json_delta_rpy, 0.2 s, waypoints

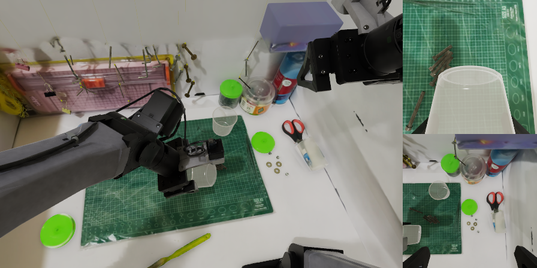R 280 -280 310, 48 -2 -88, 0 -100 2, 92. L 231 -52 64, -4 -53 -85, -100 2 4, 68. Camera 50 -14 558, 50 -14 -85, -16 -98 6

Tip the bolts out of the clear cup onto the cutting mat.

{"right": {"position": {"x": -0.1, "y": 0.0, "z": 0.1}}, "left": {"position": {"x": 1.3, "y": 41.8, "z": 1.3}, "rotation": {"roll": 12.4, "pitch": -2.0, "yaw": -1.7}, "grip": 0.69}}
